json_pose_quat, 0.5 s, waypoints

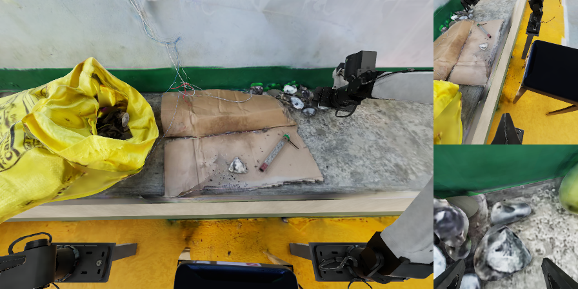R 500 -418 2, 47 -14 -87, -23 -97 3, 86. L 36 235 292, 21 -75 -63, -96 -27 0, 0. Camera 68 -5 547, 43 -1 -90, 0 -100 1
{"right": {"position": [0.500, -0.418, 0.002], "rotation": [0.045, 0.962, -0.106, 0.249], "gripper": 0.086}, "left": {"position": [0.036, 0.235, 0.292], "rotation": [0.259, 0.719, -0.547, 0.343], "gripper": 0.000}}

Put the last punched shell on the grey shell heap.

{"right": {"position": [0.443, -0.359, 0.073], "rotation": [0.024, 0.948, -0.110, 0.299], "gripper": 0.087}, "left": {"rotation": [0.258, 0.719, -0.547, 0.342]}}
